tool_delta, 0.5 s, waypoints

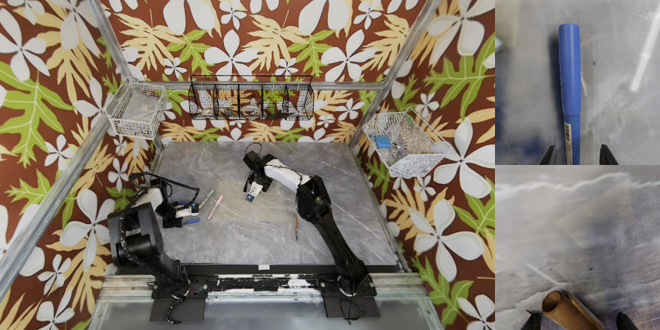R 68 868 560, 2 98 21, -86 -9 50, 49. L -291 847 362, 18 98 4, 23 -1 -97, 29. Camera 884, 0 78 63, 100 0 0

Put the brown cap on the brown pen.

R509495518502502501496 L510502484500499506501
